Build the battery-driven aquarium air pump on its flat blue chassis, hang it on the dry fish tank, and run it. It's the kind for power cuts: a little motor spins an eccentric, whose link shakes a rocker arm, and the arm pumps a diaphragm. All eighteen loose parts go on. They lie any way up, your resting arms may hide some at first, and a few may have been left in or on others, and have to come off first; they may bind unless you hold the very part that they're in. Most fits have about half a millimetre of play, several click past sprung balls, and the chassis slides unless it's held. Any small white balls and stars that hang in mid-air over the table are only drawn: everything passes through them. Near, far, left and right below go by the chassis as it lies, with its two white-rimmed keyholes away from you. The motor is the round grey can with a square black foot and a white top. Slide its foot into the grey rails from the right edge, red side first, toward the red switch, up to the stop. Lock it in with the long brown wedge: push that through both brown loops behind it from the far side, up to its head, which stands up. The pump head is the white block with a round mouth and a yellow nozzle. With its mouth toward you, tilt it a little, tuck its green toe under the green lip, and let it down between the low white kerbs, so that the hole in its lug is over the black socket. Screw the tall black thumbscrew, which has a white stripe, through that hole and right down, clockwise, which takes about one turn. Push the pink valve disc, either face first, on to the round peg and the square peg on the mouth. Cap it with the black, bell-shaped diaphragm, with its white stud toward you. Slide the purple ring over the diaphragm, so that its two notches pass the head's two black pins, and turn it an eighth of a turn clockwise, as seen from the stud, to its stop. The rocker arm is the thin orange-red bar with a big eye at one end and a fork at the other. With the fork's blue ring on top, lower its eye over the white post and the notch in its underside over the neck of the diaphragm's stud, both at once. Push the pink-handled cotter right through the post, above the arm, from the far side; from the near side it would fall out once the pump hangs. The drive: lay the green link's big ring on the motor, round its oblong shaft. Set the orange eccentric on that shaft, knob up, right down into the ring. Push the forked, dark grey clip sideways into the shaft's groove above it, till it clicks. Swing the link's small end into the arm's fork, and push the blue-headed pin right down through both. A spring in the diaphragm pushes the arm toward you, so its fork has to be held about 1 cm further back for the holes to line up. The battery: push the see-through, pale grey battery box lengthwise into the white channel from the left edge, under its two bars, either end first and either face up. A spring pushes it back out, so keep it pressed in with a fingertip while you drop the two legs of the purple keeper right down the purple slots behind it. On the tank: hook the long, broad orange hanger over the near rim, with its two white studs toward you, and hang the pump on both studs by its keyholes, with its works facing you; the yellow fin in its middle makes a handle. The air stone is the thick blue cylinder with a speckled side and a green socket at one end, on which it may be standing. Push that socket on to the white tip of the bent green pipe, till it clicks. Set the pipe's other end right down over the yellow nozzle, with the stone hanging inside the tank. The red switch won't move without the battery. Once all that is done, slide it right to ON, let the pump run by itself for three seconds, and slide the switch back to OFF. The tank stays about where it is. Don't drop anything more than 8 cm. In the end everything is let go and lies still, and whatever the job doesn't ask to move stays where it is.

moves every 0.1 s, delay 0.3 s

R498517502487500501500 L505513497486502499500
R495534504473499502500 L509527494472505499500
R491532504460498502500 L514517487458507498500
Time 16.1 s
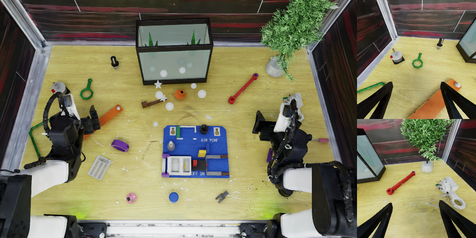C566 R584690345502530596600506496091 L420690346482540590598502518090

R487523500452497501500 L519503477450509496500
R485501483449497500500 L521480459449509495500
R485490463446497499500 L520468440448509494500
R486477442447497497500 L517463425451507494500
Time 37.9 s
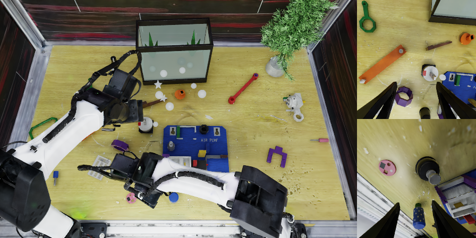C566 R488701282499600499548501588062 L460685339502593538599493512074

R492465568507512512507 L469517455500506501500
R482469574508511512500 L484532455496510502500
R476478574508509510500 L503539465492514502500
R475492574507508507500 L513539473490515502500
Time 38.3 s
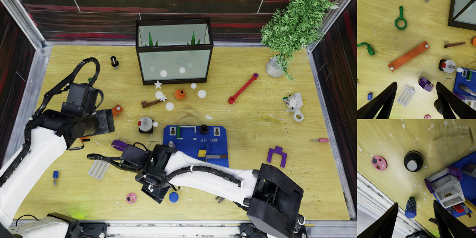C566 R493695288495600501555502584069 L441680327498590543598493518074

R477506573506507504500 L518528486492514500500
R479512573506507503500 L521522493493513499500
R480515567506506503500 L515513498497508498500
R480518560506505503500 L510506500500505498500
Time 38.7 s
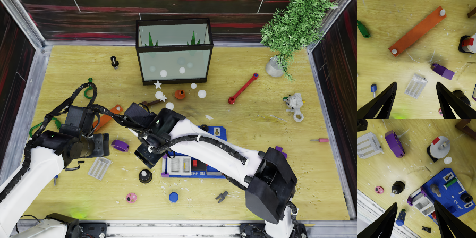C566 R487686309484598509564503577072 L438692314497595532599499511074

R484520544504502501500 L506500502502503497500
R486522533503501500500 L505500502502503497500
R492516521 L505500501502502497500
R497510514 L505500501502502497500
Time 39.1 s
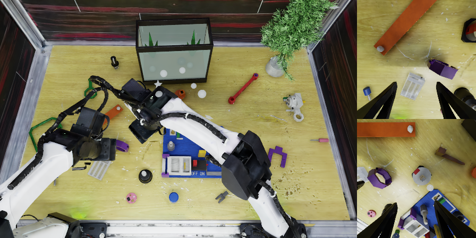C566 R479691330481597516571503571072 L442697312498597525600502502074

R499505511 L504500500502502498500
R499503511 L503499500
R499503512 L502497501
R499503512 L502497501
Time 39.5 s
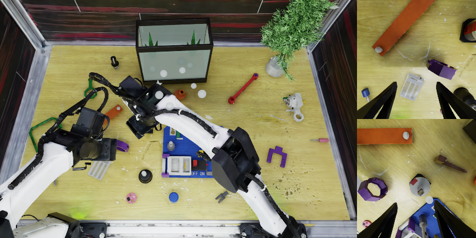C566 R477695334481597516571502570072 L442698312499597525600500501074

R499503510 L501498501
R500505507
R499504504
R498501502
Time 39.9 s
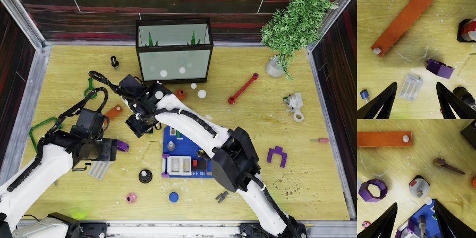C566 R476694335481597517571502571072 L443698312501596527600499500074

R497498502
R498497502
R498498501
hold
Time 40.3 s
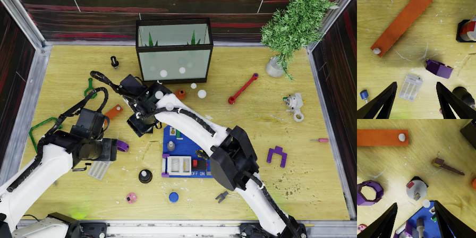C566 R477696337482597517571501571072 L443697312501596527600499500074

hold
hold
R499509502
R498515505
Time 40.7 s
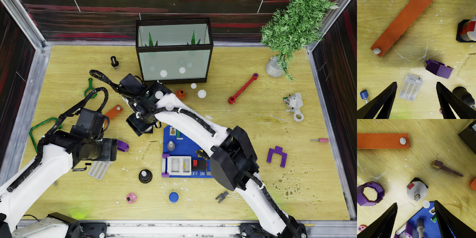C566 R476695337481597518571501571072 L443697312501596527600499500074

R498518506500500501500
R499519505
R499517504
R499517502
R500518500
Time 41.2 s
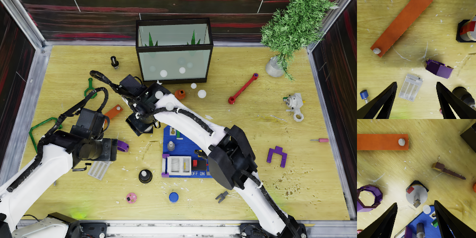C566 R475698339480596519571501571072 L443697312501596527600499499074

R501518499
R501517498
R502518498
R502517498
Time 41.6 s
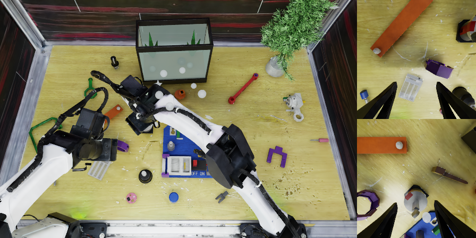C566 R474701341479596520571501570072 L443697312501596527600499499074

R503515497497500498500
R503512497497500499500
R503509497
R503506497
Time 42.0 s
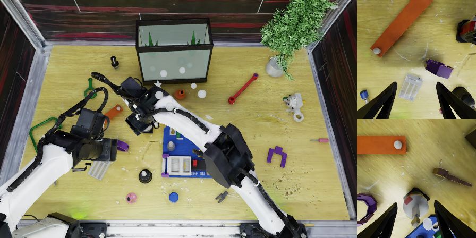C566 R474703341479596520571501570072 L443697312501596527600499499074

R503506496
R503506496
R503505496
R501502497
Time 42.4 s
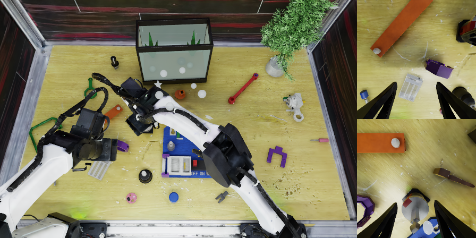C566 R474704341479596520571501570072 L443697312501596527600499499074

R501501498
hold
hold
R499497500
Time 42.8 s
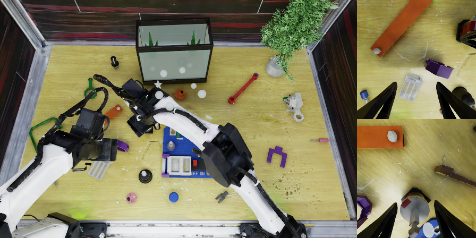C566 R475706341480596518571501570072 L443697312501596527600499499074

R499497500
R500497500
R500497500
R499497500
R499497500
R499497501
R500497501
R500497501
R499497500
R499497500
R500497501
R499497500
R499497500
R499497500501500500468
R499497500501500500468
R499498500501500500484
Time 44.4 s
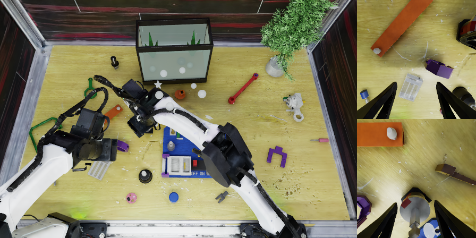C566 R475707340480596518571502570072 L443697312501596527600499500074

R500498501501500500490
R500498501501500500490
R500498501501500500490
R501488501
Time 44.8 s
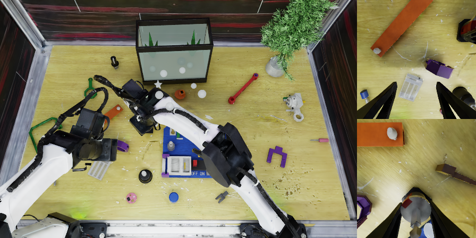C566 R475707340480596518571502570051 L443697312501596527600499500074

R502478501
R509466503 L507492503504500497493
R515457505503499502490 L515484507508500494493
R534453507504498503490 L534477511512501490473
R550453509505498503490 L550472516515502486477
R563462505504498502490 L565472516514504483468
R564471503504498503490 L572472517512504481479
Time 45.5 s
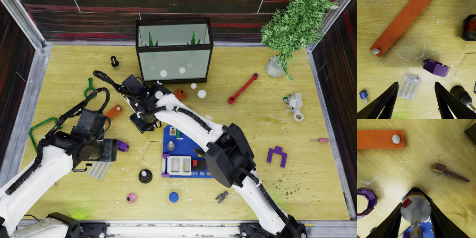C566 R477699340480596518571501571051 L445696312503595530600498498062

R563483494503497502490 L577475512509505480473
R561489487502496502490 L579481507505505480483
R559495481502495502490 L579489499502505481484
R558498478503495502490 L579492494499505482493
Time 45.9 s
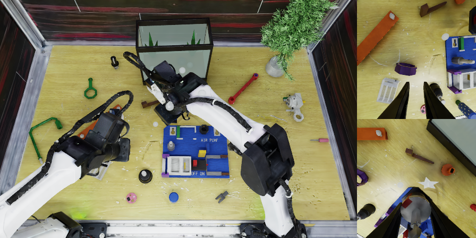C566 R500686342480596522572499569051 L464690314516591539599487489021

R556504474503495502490 L577498489497505484500
R553509471503496502490 L576502486496506486500
R549515467502496502490 L566510486495505490500
R547520464501496501490 L557516486495505493500
